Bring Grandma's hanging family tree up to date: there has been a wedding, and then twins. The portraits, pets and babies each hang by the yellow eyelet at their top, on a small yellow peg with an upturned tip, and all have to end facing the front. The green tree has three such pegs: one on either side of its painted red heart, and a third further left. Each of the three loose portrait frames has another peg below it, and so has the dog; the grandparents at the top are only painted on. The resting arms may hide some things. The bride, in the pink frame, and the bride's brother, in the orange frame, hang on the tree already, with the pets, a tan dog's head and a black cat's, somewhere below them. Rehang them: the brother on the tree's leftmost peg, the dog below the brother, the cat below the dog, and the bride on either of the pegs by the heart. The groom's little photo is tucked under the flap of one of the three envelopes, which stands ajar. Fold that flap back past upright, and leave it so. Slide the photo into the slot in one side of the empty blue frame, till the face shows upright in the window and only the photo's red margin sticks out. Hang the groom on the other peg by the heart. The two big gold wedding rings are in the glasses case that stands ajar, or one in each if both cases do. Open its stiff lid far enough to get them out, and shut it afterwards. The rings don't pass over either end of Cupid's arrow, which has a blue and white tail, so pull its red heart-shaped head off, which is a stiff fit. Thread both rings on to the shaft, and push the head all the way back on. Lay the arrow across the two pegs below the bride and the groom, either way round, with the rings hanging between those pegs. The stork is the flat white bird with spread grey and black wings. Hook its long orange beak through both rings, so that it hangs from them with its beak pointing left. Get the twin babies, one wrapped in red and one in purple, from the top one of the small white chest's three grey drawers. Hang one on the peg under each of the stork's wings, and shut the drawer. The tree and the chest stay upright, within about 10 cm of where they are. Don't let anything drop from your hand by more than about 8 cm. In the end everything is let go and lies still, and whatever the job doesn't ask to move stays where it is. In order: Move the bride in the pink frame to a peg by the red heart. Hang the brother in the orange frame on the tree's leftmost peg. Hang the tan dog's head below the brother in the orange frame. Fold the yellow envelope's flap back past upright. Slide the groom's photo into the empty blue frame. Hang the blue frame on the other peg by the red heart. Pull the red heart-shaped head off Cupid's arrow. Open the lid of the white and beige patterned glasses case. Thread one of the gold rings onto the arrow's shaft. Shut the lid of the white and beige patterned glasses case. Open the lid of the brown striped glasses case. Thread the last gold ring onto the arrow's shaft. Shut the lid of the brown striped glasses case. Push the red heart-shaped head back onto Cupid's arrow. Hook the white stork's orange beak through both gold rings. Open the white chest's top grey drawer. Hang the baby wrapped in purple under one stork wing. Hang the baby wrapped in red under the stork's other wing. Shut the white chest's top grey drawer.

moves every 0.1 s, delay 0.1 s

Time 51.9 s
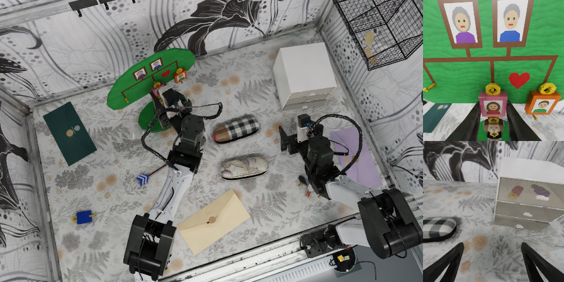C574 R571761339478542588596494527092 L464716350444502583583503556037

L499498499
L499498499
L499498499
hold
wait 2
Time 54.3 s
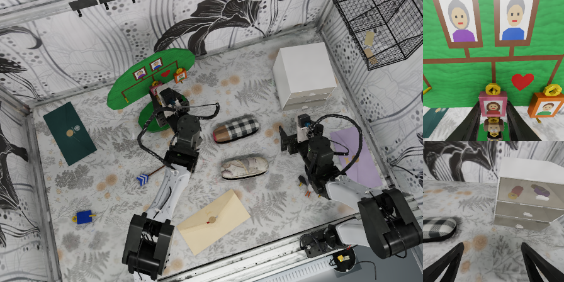C574 R571761339478542588596494527092 L463717351447501585584503553037

L500501500500500500517
L500502500499500500516
L500503500
L500504500
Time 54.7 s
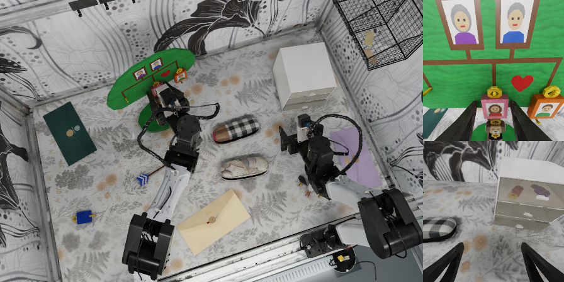C574 R571761339478542588596494527092 L463716351447501585585502553053

L500504500
L502504497498498500500
L504504494498496500500
L506504491498494500500
L507504489498493500500
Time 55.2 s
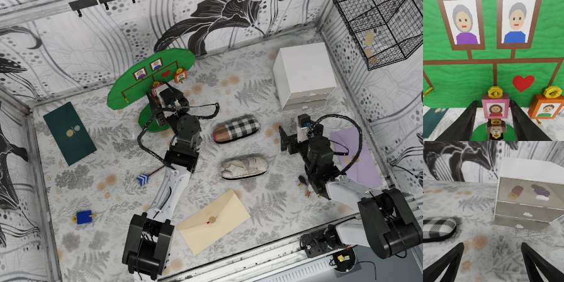C574 R571761339478542588596494527092 L462716351445500584584502555053

L511500485498494500500
L513496482498496500500
L515489476498497500500
L516480470499497500500
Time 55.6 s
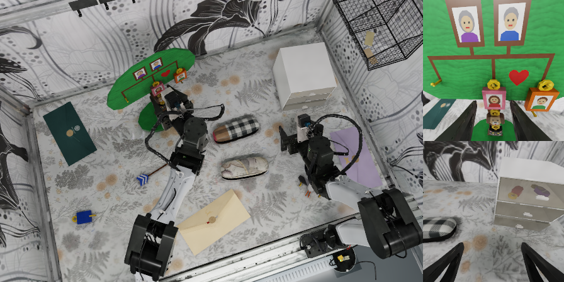C574 R571761339478542588596494527092 L465717348442501582582503558053

L526481477501499499500
L535489487502500499500
L535501495
L537507502501501499500
